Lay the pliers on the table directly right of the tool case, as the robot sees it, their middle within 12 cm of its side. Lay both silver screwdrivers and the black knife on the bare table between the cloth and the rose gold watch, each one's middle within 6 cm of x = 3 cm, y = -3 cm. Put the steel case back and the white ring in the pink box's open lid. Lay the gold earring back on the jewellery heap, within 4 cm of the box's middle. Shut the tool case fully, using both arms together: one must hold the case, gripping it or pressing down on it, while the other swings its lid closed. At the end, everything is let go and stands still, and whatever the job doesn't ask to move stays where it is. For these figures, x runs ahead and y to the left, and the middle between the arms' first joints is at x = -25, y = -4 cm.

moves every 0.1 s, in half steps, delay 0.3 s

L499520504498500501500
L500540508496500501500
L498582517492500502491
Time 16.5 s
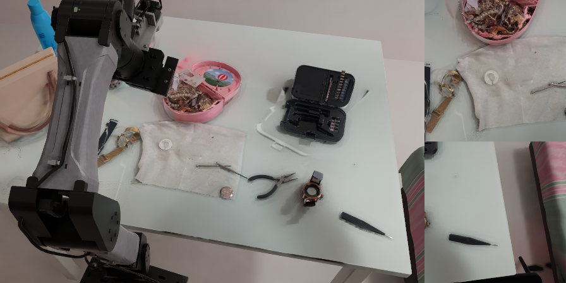C554 R600639341512589544596500472092 L467638383513588546595502470092

L499606527494498502491
L499624535495498504480
L500626546499498502484
L498626554501498504477
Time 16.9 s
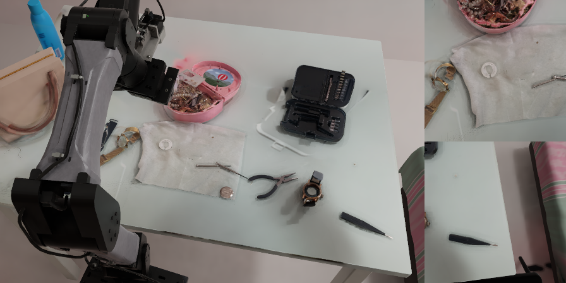C554 R600639341512589544596500472092 L467649383512591539595500470086

L500636560501498504484
L499636558499496502487
L501630558499496502494
L502594551
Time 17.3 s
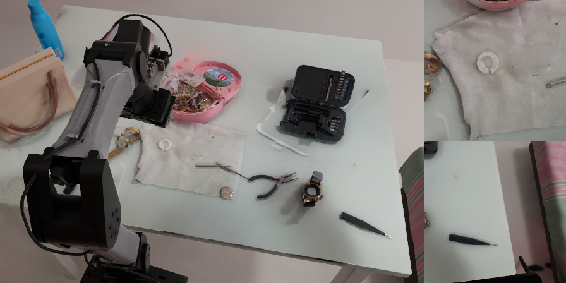C554 R600639341512589544596500472092 L466672386510595530596500470058

L502568545507498502500
L503532532508498500500
L504512524506498500500
L503506512
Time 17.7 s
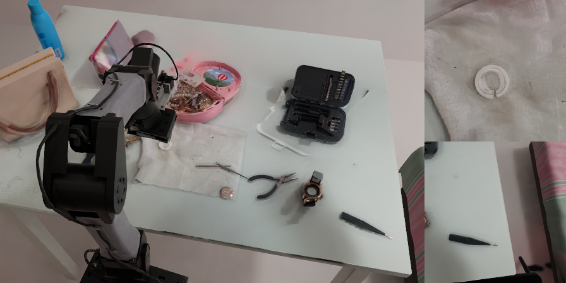C554 R600639341512589544596500472092 L465694390508597524596499471049

L501506504
L501506502
L502506499
L502506499
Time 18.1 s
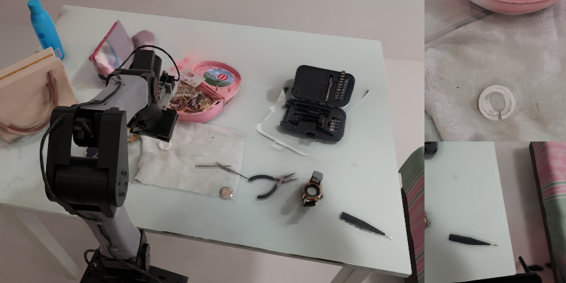C554 R600639341512589544596500472092 L466696394508596527596501471049

L502504499
hold
hold
hold
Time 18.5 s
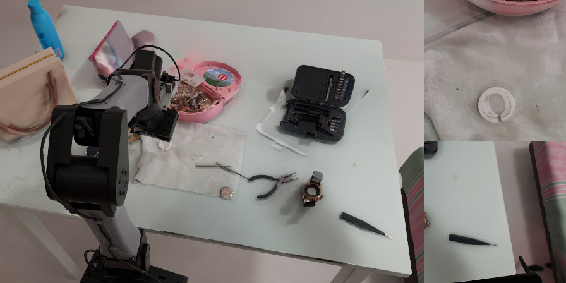C554 R600639341512589544596500472092 L466696394507596527596501472049

L503516510
L505532519
L507546525
L505550528
L504546522
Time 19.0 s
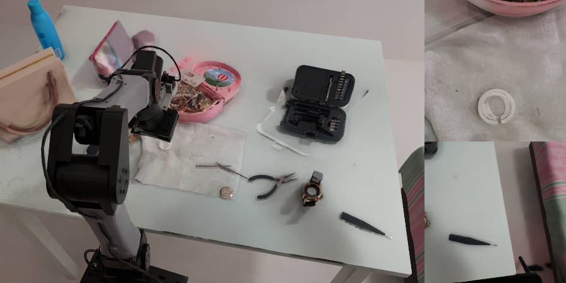C554 R600639341512589544596500472092 L466697395507596527596501472049

L503540518
L501536512
L501532510
L502520506
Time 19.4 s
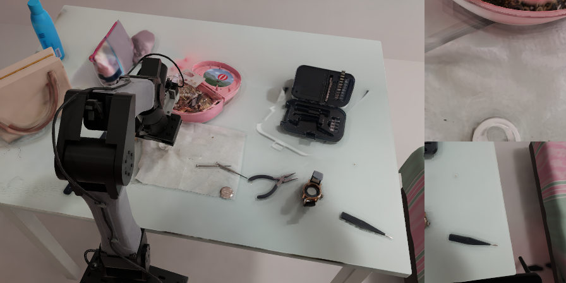C554 R600639341512589544596500472092 L467706397507597525596500472049

L500510500
L500510494
L500508492
L499508490
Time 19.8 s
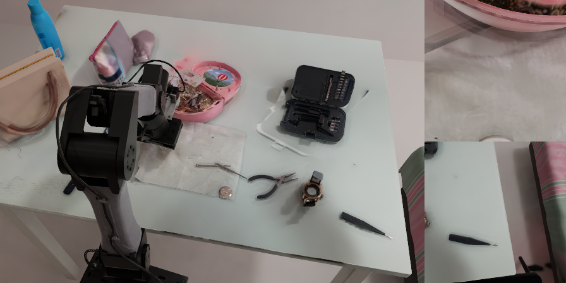C554 R600639341512589544596500472092 L467710399507596527596501472049

L499508490
L499508490
L499508488
L499508488
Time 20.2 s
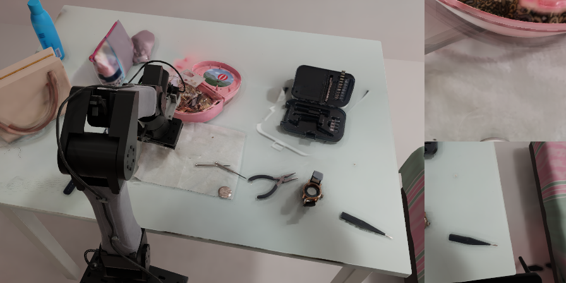C554 R600639341512589544596500472092 L467710399507596529596501472049

L499508490
L499506488
L497506488
L499506488
L499506488
L499506488
L499502488
L499498488
L497498488496500499495
L499498488496500499495
L499498488496500499492
L499498488496500499492
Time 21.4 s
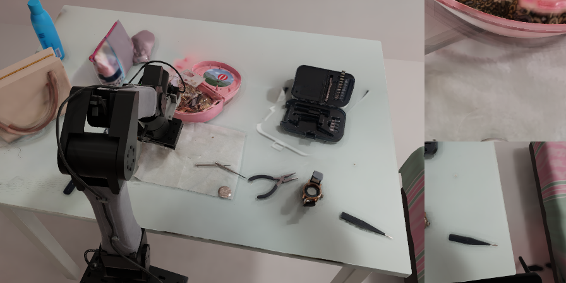C554 R600639341512589544596500472092 L467710399507595529596501472047

L499498488496500499492
L499498488496500499492
L501498489496502499492
L502496491498502499492
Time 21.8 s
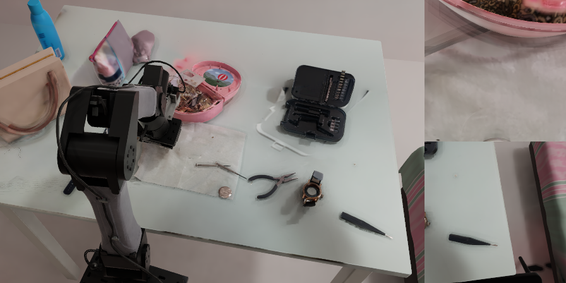C554 R600639341512589544596500472092 L467710399506595529596502472037

L500496494498502499495
L502496493498502499495
L502484493498502499506
L502472493
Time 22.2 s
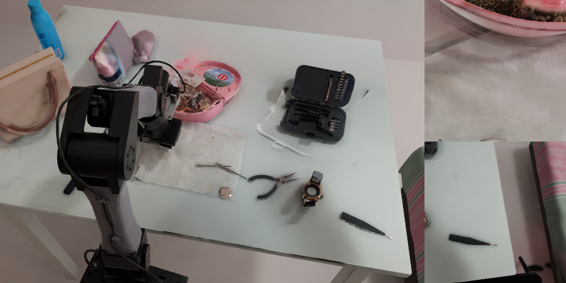C554 R600639341512589544596500472092 L467710399506596529596502472033

L504450499
L505430509
L506422521510502497500
L505426528512502497500
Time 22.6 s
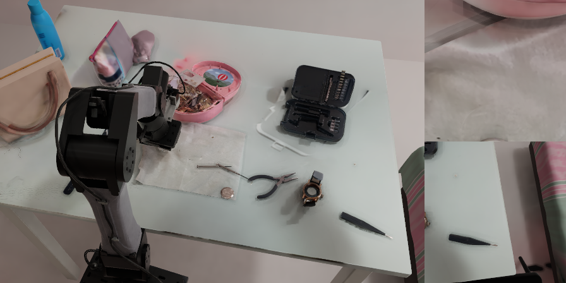C554 R600639341512589544596500472092 L467710396506597525596501472033

L506448523510502497500
L506464521508502498500
L506472521510502497500
L505472528512502497500
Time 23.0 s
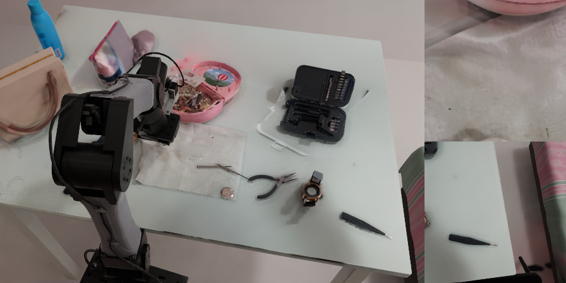C554 R600639341512589544596500472092 L467702395506597525596501472033

L506470529512502499500
L506470531514502498500
L505474528512502499500
L501482520510500497500
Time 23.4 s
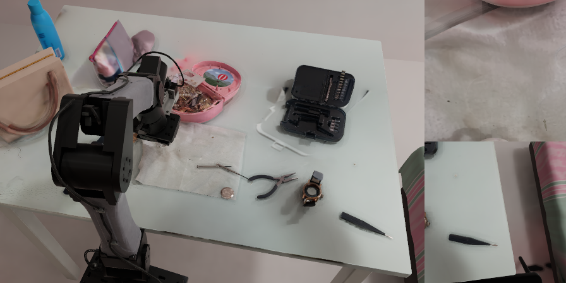C554 R600639341512589544596500472092 L466702394506597523596501472033

L501490512
L502496506
L502498506
L502498506
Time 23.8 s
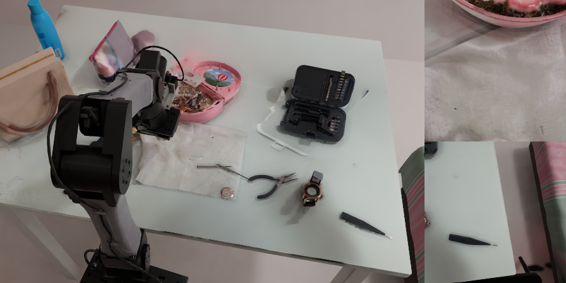C554 R600639341512589544596500472092 L467699397507596526596501472033

L502498506
L499498504
L499498504
L501500504
L501500504
L501500504
L499500504
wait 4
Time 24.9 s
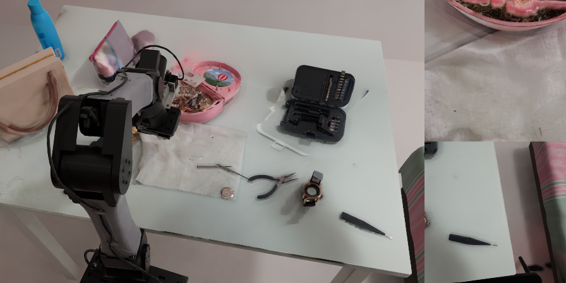C554 R600639341512589544596500472092 L467699397507596527596501472033

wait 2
L508490514502502499500
L518478528504504499500
L533456561508506498500
L546450579507508496500
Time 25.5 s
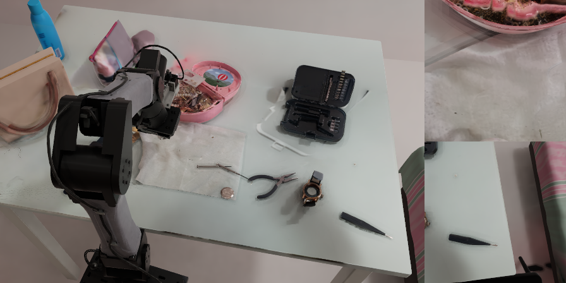C554 R600639341512589544596500472092 L467699398507596528596501472033

L559456588505508496500
L563466586501508496500
L564474590499508496500
L566480598498506494500
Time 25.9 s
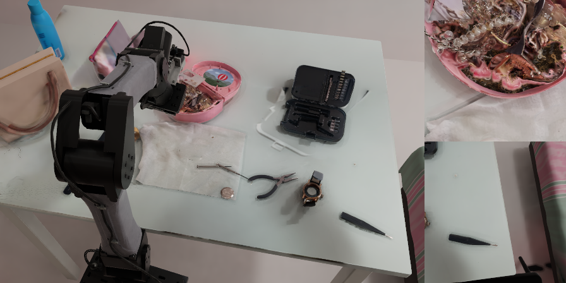C554 R600639341512589544596500472092 L472687412510591540595503469033

L567496602500506494500
L570510603500508494500
L570544603499508496500
L568570606497508497500
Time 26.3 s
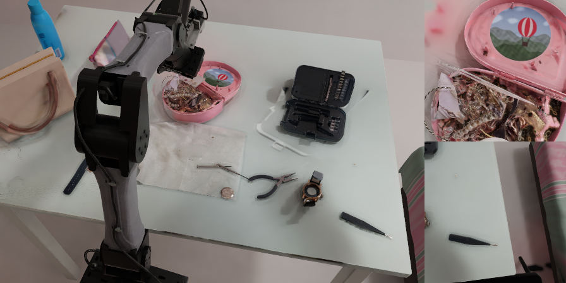C554 R600639341512589544596500472092 L484675433516585550593504463033

L556604584491506498500
L544624563485506500500
L526636534480504503500
L519636524480502503500
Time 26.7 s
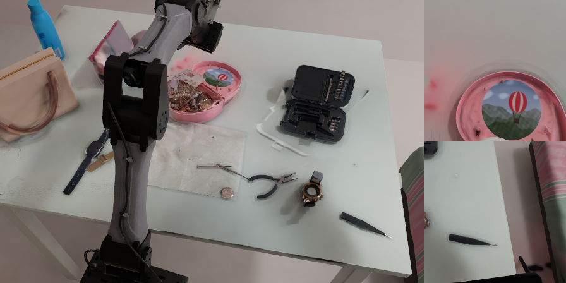C554 R600639341512589544596500472092 L495674453522580556591505458033

L511630509481500505500
L509622504481500505500
L509602502486500504500
L507586502490500503500
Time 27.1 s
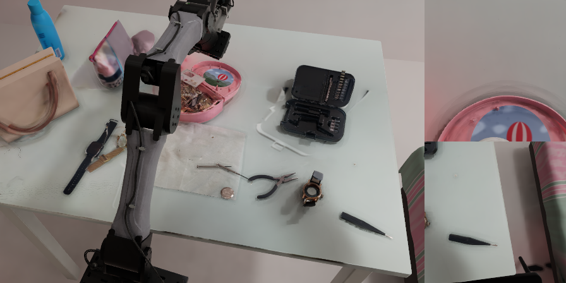C554 R600639341512589544596500472092 L499690460522583551590503456033

L504566501
L504558501
L501560496492500502514
L500562494492500502511
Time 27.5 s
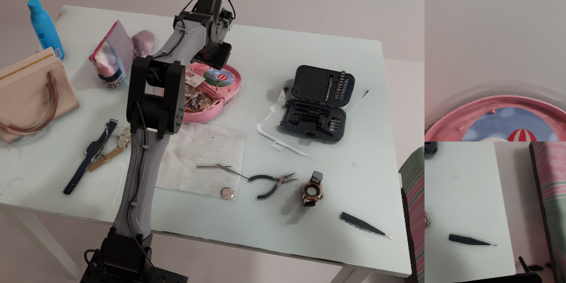C554 R600639341512589544596500472092 L500698460522586547590502456033

L502562493490500503506
L502562491490500503500
L500554492490500503500
L500540492492500502500
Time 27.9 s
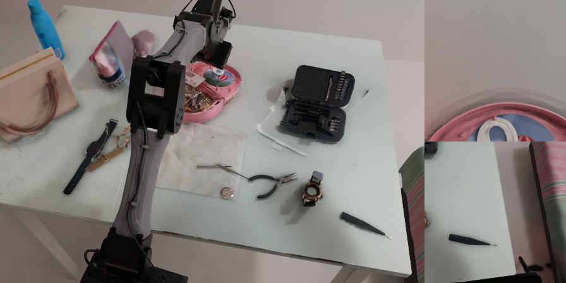C554 R600639341512589544596500472092 L500698461522585548590502456044

L499520496
L499504498
hold
hold
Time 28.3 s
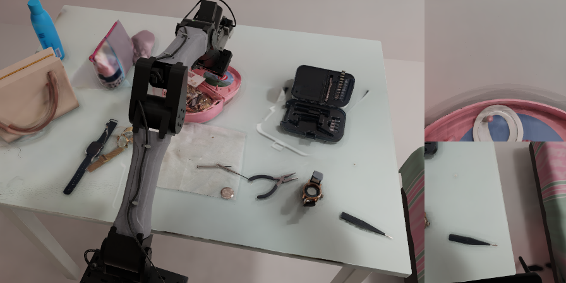C554 R600639341512589544596500472092 L500706460521587545590501455044

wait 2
L500478500
L500462500
L505428486
L507398473496498501500
L520388430491498505500
L528372397487496506500
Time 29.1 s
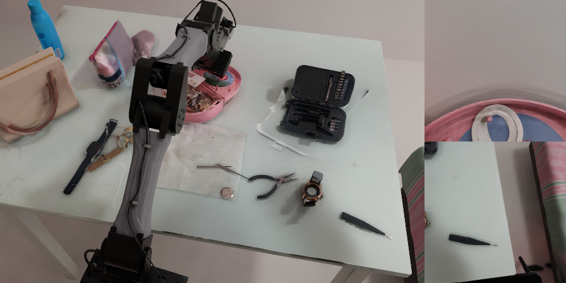C554 R600639341512589543596500472092 L500705460521587545589501455044

L525378363484492509495
L515388349482490511495
L486432342481488514492
L462472345478486516492
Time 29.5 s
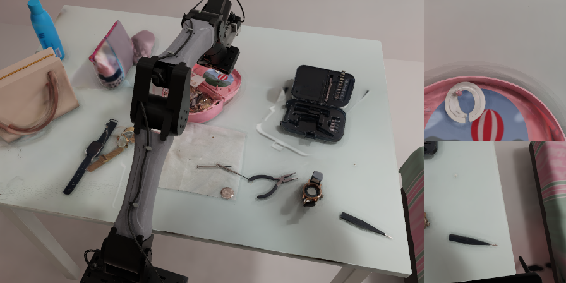C554 R600639341512589543596500472092 L506696451521589539588499453043

L442512348478484516492
L434528365481484515492
L434530387487486512492
L443522414496488509492
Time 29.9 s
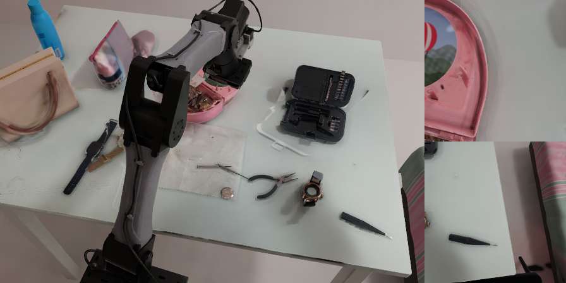C554 R600639341512589543596500472092 L509690426517594528588498453032

L456508446504490505495
L466498466507492504500
L479480491511494501500
L485472504511494501500
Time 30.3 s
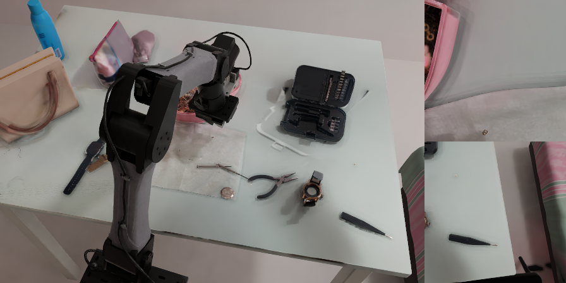C554 R600639341512589543596500472092 L499701404509599514591498458022

L488466509511494501500
L488466508511494501500
L487466506509494502500
L486468504509496502500
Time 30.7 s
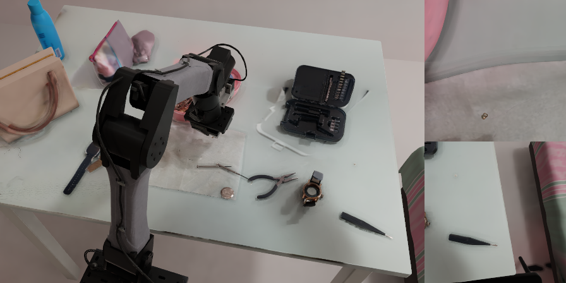C554 R600639341512589543596500472092 L497703400509599514591498458021

L490472503507496502500
L491486498
L493498496
L494504493
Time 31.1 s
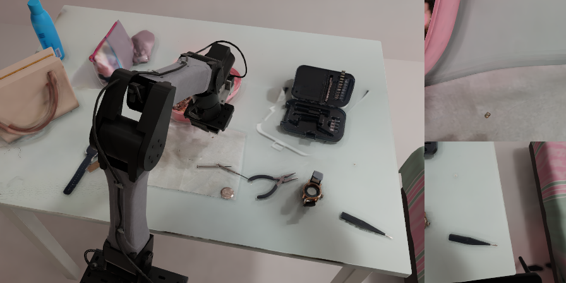C554 R600639341512589543596500472092 L497700401509598518591499459021

L496504493
L496504495
L499504496
L499504496
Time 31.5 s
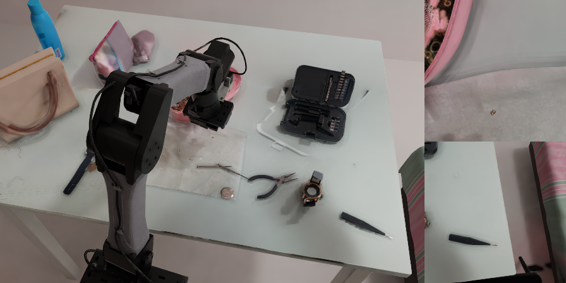C554 R600639341512589543596500472092 L497699402508598520592500460021

L499502496
L499504496
L499504496
L499502496
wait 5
L502516508
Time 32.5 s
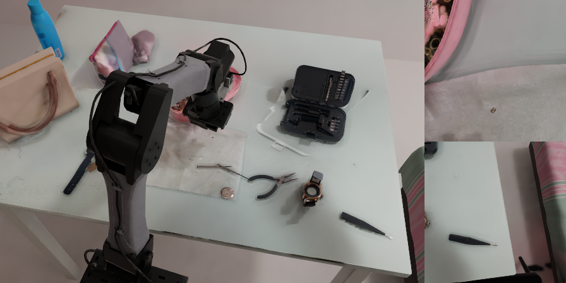C554 R600639341512589543596500472092 L496699401508598519592501460021

L502530516
L502546516
L500564515
L500560515
L503546520
L507532525506500498500
L507528527508500498500
L504530524506500498500
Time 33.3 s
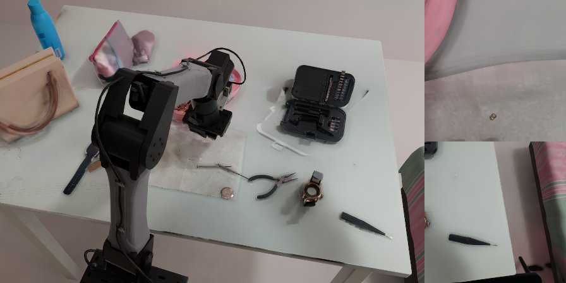C554 R600639341512589543596500472092 L495706399506599515592501460021

L504532522
L503528520
L503522520
L503518518
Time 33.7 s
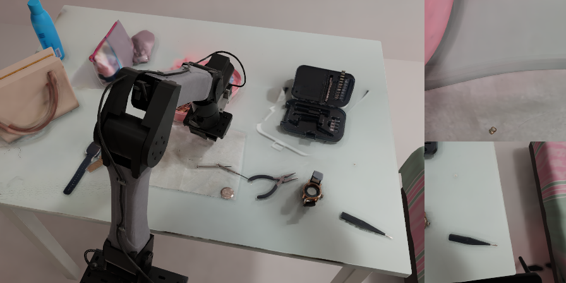C554 R600639341512589543596500472092 L496708400506598516592501460021

L503516518
L503516518
L502516516
L502514514
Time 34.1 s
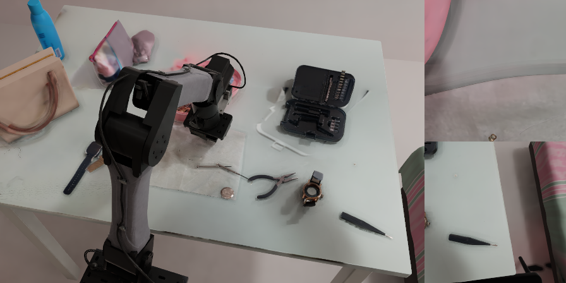C554 R600639341512589543596500472092 L496709401507598516592501460021

L499508511
L498506509
L497506505
L498506501
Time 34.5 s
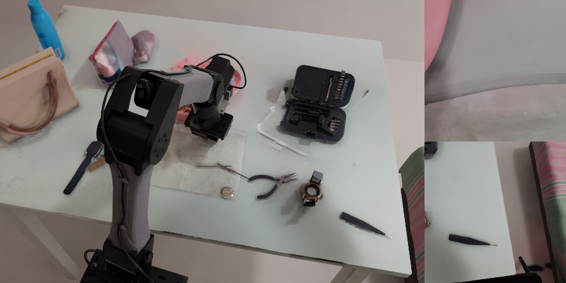C554 R600639341512589543596500472092 L497711402507598518592501460021

L498506501
L498506501
L498506501
L498506501
L498506501
L498506501
L498506501
L498506501
L498506501
L498506501500500500495
L498506501500500500495
L498506501498500501494
L497506497498500501494
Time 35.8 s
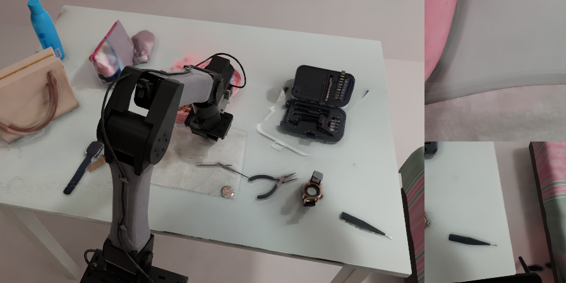C554 R600639341512589543596500472092 L497711403508598519592501460020

L497506497498500501494
L498506494496502501495
L498506492496502501495
L497506490496502501495
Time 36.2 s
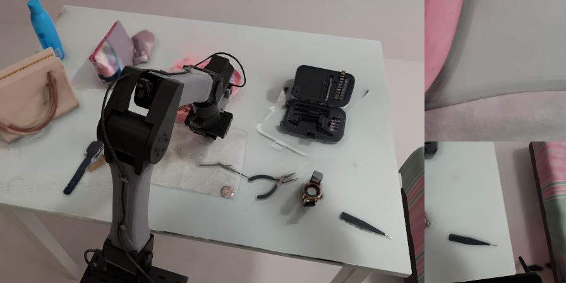C554 R600639341512589543596500472092 L497711404508598520592501460012

L497506488
L497506488
L497506488
L497494488494502502507
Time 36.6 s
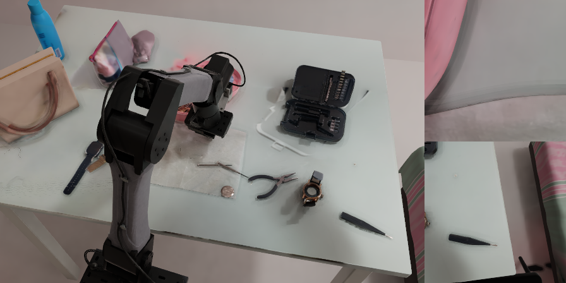C554 R600639341512589543596500472092 L497711404508598520592501460004

L497482488
L497460488
L497436490
L500426492
L503422497
L502432493
L502442491
L502446493
